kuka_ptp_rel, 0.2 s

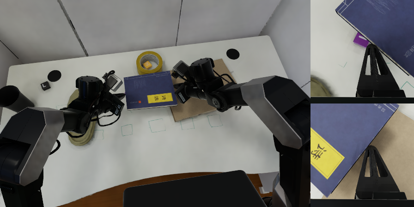R joints 23 123 -65 -18 9 -13, 449 -109 86, 55 44 -72, 62 -78 0, 0. L joints -22 126 -62 -25 -17 20, 443 96 81, 50 -56 -66, -74 -67 0, 0. Camera 109 23 770, 38 -6 -92, -15 -99 0

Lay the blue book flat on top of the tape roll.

R: PTP_REL {A1 -2.77, A2 5.43, A3 -13.68, A4 8.58, A5 2.08, A6 -1.85}
L: PTP_REL {A1 0.74, A2 5.18, A3 -13.78, A4 8.23, A5 1.06, A6 -0.94}
